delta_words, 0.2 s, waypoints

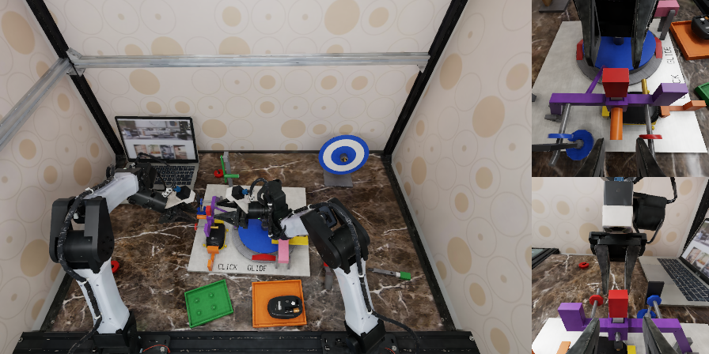R -142 743 493, -99 10 6, 6 -6 100, 41. L -236 769 491, 79 62 -2, -5 3 -100, 30. Camera 879, 0 76 65, 100 0 0

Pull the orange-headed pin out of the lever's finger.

R left 14 down 3 near 2 tipnear 1 open 1 L right 10 down 6 away 5 tipaway 2 close 1
